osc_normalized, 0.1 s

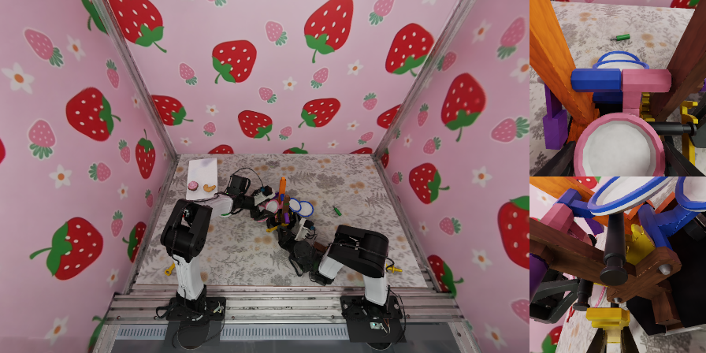R 274 -4 59, 87 45 -22, 6 -54 -84, 13. L 360 37 90, 9 -88 -48, -99 -10 1, 74. Camera -118 62 886, 63 0 -78, -1 -100 -1

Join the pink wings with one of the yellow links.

[0.000, 0.000, 0.000, -0.004, 0.002, 0.000, 1.00, 0.000, 0.000, 0.000, 0.000, 0.000, 0.000, 0.32]
